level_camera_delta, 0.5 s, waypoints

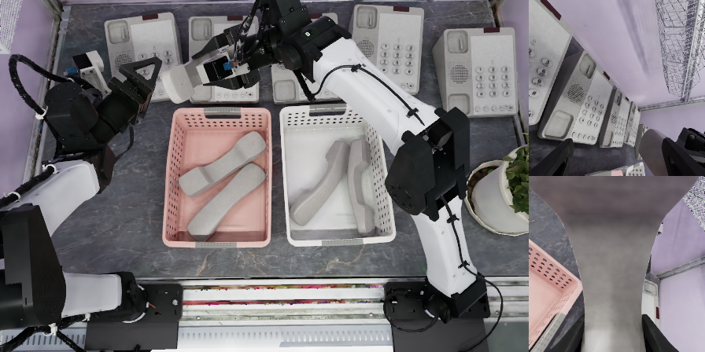R -120 589 392, -91 42 -4, -32 -62 72, 48. L -227 624 405, 48 21 85, 41 -91 -1, 79. Camera 796, -1 95 30, 100 1 0

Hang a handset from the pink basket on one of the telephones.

R528476557566473549456 L572442473468547441499
